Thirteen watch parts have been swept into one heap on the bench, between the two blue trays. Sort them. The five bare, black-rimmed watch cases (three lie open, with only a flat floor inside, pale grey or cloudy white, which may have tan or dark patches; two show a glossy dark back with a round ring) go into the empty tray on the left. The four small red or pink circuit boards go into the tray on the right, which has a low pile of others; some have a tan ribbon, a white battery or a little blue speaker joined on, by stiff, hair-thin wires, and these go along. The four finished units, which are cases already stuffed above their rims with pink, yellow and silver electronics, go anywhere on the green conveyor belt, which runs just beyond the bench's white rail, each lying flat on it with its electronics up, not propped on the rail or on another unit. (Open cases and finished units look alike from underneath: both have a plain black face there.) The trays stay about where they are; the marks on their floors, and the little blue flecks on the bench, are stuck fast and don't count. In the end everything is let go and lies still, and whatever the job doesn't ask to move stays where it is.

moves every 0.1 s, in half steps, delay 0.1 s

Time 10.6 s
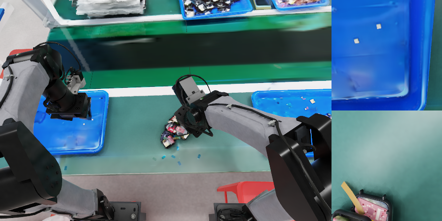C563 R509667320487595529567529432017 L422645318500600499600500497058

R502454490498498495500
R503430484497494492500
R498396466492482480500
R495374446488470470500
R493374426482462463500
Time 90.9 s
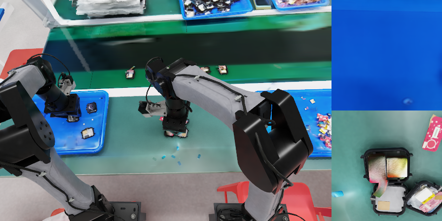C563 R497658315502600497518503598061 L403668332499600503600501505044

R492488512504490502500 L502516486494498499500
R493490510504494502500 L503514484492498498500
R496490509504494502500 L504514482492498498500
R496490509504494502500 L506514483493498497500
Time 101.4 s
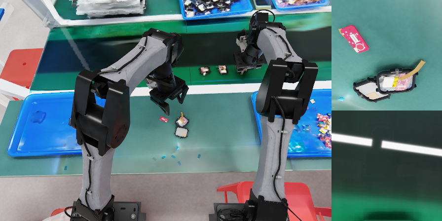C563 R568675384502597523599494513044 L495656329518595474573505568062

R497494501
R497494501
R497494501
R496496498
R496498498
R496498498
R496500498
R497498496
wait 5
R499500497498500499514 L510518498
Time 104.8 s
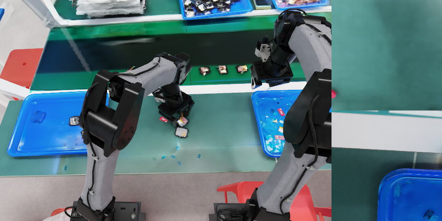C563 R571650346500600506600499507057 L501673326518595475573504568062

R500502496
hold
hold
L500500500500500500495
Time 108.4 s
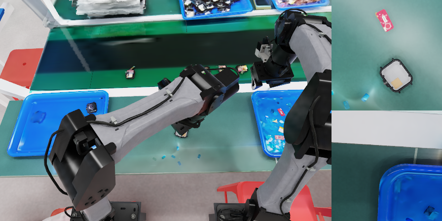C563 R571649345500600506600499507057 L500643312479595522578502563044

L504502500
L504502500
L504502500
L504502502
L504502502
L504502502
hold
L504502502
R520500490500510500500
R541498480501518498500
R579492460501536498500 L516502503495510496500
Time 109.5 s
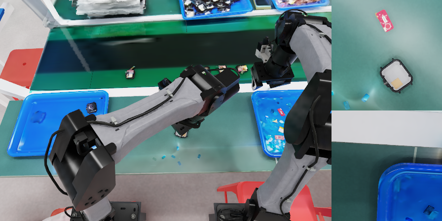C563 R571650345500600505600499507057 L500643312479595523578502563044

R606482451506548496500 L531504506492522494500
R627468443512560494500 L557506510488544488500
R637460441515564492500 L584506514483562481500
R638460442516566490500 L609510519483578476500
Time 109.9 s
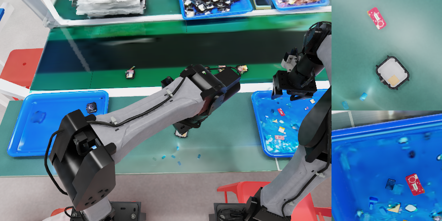C563 R589651333500600501598500481057 L503643312483596523584502554044

R638466444515566492500 L620514517483586474500
R637470441513566491500 L623516516487592472500
R638468444513566491500 L626512516490594469500
R629466457516560490500 L630508515497596465500
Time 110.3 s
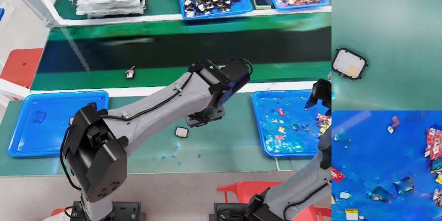C563 R612649320502600502585500448057 L517644315500598519598496520044

R622468467514554489500 L633506519502596463500
R592482480510540494500 L635506520507596461500
R568496488506530496500 L636504521510596460500
R536500499504518500500 L639502520516596457500
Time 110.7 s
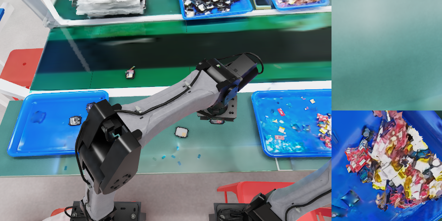C563 R629644312508599507570499428057 L530646317517597515598485484044

R519498507503510499500 L639498520522596455500
R512496512503506499500 L639494520527594453500
R510496511503506499500 L643492521532592451500
R508498511 L643490520538590449500
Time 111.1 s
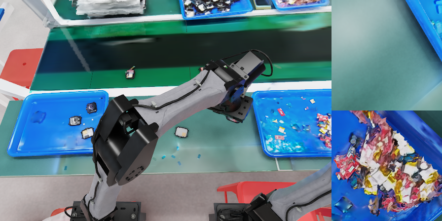C563 R632645311509599507565500424057 L545648320536593510580475445044

R506498510 L644490518541588446500
R505498509 L644492513546586445500
R502498505 L645492512549584444500
L639492506552578443500
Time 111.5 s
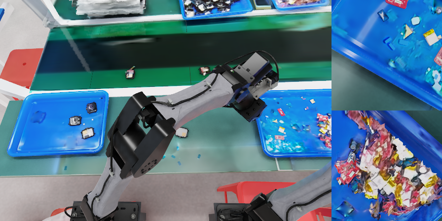C563 R633644312510599508564500423057 L563652323556582506545476414044

L633490506554574444500
L615486501547562447500
L599482501542552454500
L575482500532538451500
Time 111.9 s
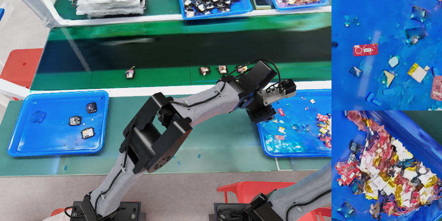C563 R634644312510599508563500422057 L576656323570571503515489402044

L557484501522528449500
L543494498513520444500
L532502498508516446500
L531492499508514446500
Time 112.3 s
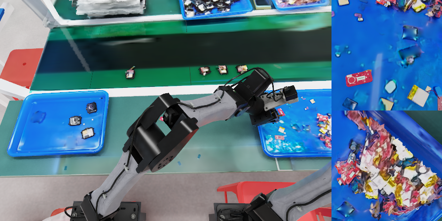C563 R633644311509599508563500422057 L581658322579561502505497400044

L532486502508512446500
L527490504505512447500
L521496503504510451500
L515496505503510453500
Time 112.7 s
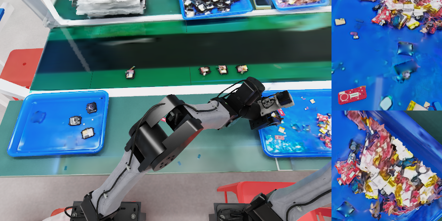C563 R633644311509599508563500422057 L584660321590544502503498400044

L510490507505510453500
L507480508505510453500
L505478504505510453500
L501480503504510455500
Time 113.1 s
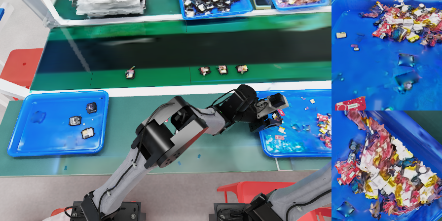C563 R633644311509599508563500422057 L585662322596529502503497400044

L498486499505510458500
L495492497503510461500
L493498497501508465500
L491504496501508474500
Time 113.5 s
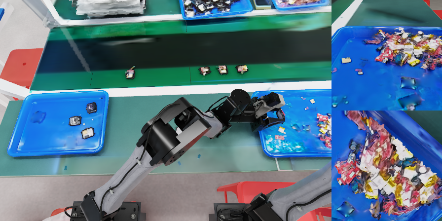C563 R633644311509599508563500422057 L586658322599511502503499400044

L491510496501508485500
L491514496500510491500
L491516496501510494500
L491518496501510494500
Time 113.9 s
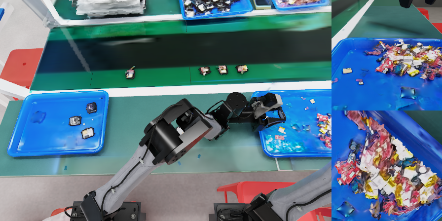C563 R633644311509599508563500422057 L586657322600504503503499400044

L491518496500508496500
L492518498499506497500
L496518500
L496520503
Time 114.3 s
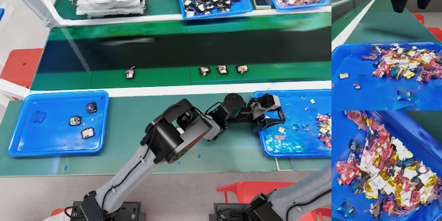C563 R633644311509599508563500422057 L585657321600500500500501400044

L498520504496500505500
L498520504495500506500
L498520504497498507500
L498520504497498507500
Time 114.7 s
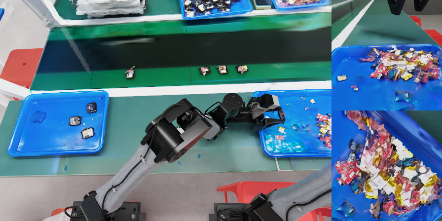C563 R633644311509599508563500422057 L585656321600499498498501400044

L498520504497498507500
L496506505496496509500
L492494507494496513500
L468474507494496531500
L441454507495496548500
L412446507498496565500
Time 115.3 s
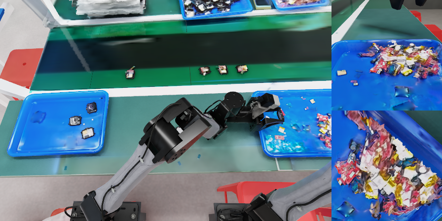C563 R633644311509599508563500422057 L583658322600508498499497400044

L403426504507500570500
L401414495516506569500
L395420488518510573500
L401434493518510569500
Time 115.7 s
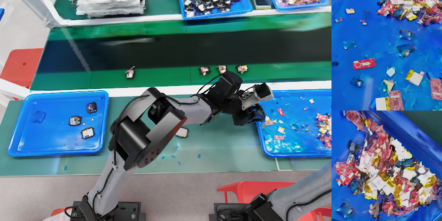C563 R633644311509599508563500422057 L568657324588547498503490401044

L407440495518508564500
L423442494518508551500
L441436494520508536500
L468426498521508517500
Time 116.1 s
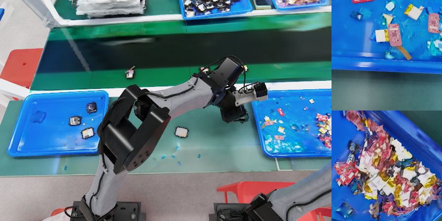C563 R633644311509599508563500422057 L555658323566575494504489401044

L488418506523508502500
L505410513525506490500
L516404518526506483500
L521402521527506480500
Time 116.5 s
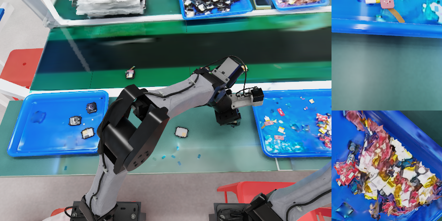C563 R633644311509599508563500422057 L550660320556582491503487401044

L523402522527506480500
L522406519526504479500
L521420517521502484500
L515448510515502487500
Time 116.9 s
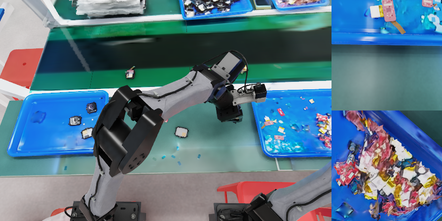C563 R633644311509599508563500422057 L550655321559581495501493400044

L513478506508502493500
L506500501
L504508497
L502508496
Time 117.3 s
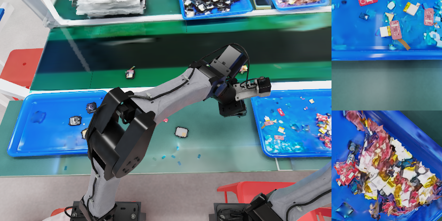C563 R633644311509599508563500422057 L552647323563577500500500400044

L502510496
L499510497
L499510497
L499510497
L499510497
L498510499
L498510499
L499508497
L476510495493496505500
L452512495491494509500
L408516489483488516500
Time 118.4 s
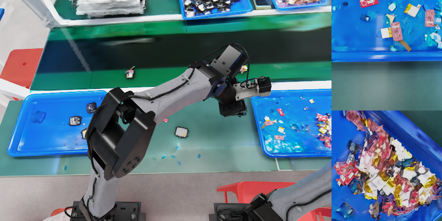C563 R633644311509599508563500422057 L552647324564577500500500400044

L367508492481482522500
L336492491480478524500
L327484486480478524500
R476502504500496500495 L322492477478478527500
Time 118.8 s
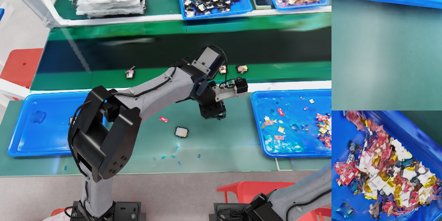C563 R633644311509599508563500422057 L533651324556583499511491401044

R451504505500494500495 L321502472476480531500
R405510508497490501491 L319510467475480534500
R368500517501486498494 L318510464475480534500
R351482524506486492500 L318510460475478534500
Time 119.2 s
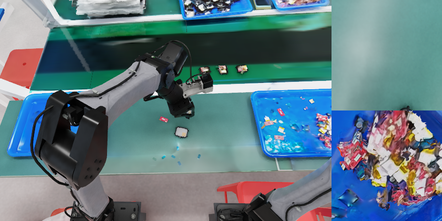C563 R623650311503600503567500425049 L508652326546589499526485405044

R350478526508488488500 L318508455475478534500
R351486524507490490500 L318508453475480534500
R353498521504492491500 L319506451475480534500
R352502518503494493500 L320508450475480534500
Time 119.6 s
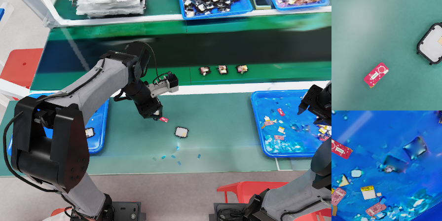C563 R596649315502600502576500435047 L480654326533594497543482411044

R351502515503496493500 L322506446475480534500
R351500515505498494500 L325504443475480534500
R352502513505498494500 L328504442475480534500
R352504513504498495500 L331504441475480534500
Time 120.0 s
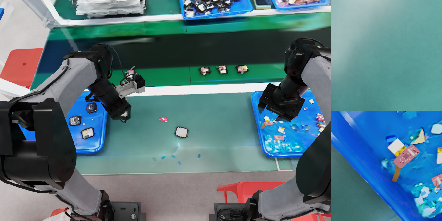C563 R569650318502600500582498443047 L452656325519598496559485421044

R352504513506498496500 L332504444475480534500
R352508513504500497500 L333506447476480533500
R353512516504500497500 L335508452476480533500
R351514524503500499500 L336508457476480531500
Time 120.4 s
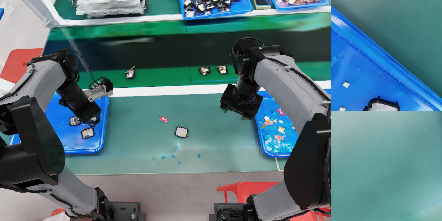C563 R545651320502600500587498451047 L428657323506600495571492430044

R348512525503500499500 L337508460476480531500
R346510526504498502500 L359524466480486524500
R344512521501498503500 L378540468483494516500
R359516512499498502500 L422558474487502509500
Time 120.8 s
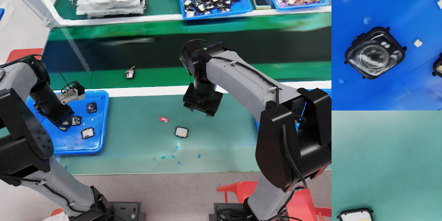C563 R516654325502600500591498459047 L400661320493599489582499443044

R373516506496498503500 L451566481489504504500
R409514496495500502500 L480558486490506502500
R434510491493502501500 L494556480489504499500
R469506485492504498500 L499538475487502498500
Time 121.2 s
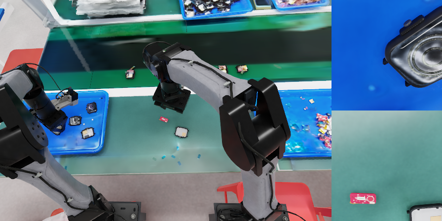C563 R495657329500600503593501463047 L392669320490599489582502442044

R488502483492504498500 L500524473487502498500
R500502482492504498500 L500516473487502498500
R501502483492502498500 L500516473487502498500
R501502483495502497500 L500516473487500498500
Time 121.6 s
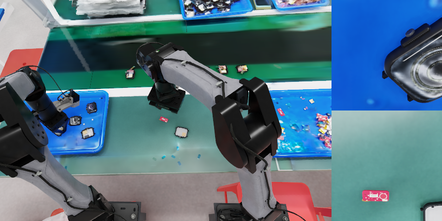C563 R492657329500600502593500462047 L392671320490599489581502442044

R501502485495502497500 L500516473487500498500
R500502487 L501516474487500498500
R501502489 L501516474487500498500
R501502494 L501516474487500498500
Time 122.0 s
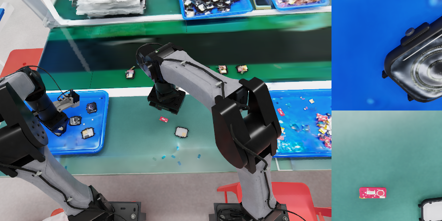C563 R492657328501600501592499462047 L392671320489599489581502441044

L502514477490500498500
L504512478490498498500
L504512478490498498500
L503512479490498498500
L503512479490498498500
L503512479490498498500
L503512479490498498500
L503512479490498498500
L503512479490498498500
L503512479490498498500
L503512479490498498500
R488518501 L503512479490498498514
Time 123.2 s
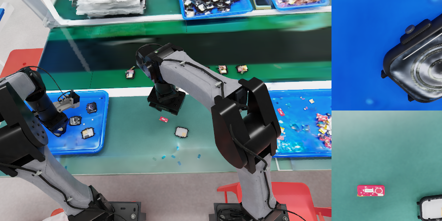C563 R492657327501600500592499461047 L392671320489599488581502441044

R479536503501498503500 L503512479490498498514
R473556505503498504500 L505484485493498497510
R470568512505500507500 L513462482492498494500
R475566515508502506500 L543426485501482494500
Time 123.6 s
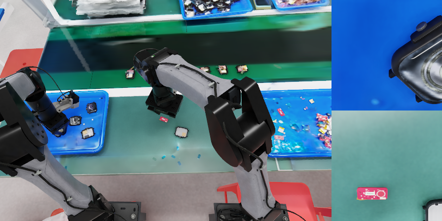C563 R491662326503600498593497463047 L391671319488598487581502441057

R481558517510502507500 L568392497512466494500
R482542518510502507500 L610380510526446497500
R485532517510502507500 L646378519537436498500
R487526518508502506500 L666404515537434491500
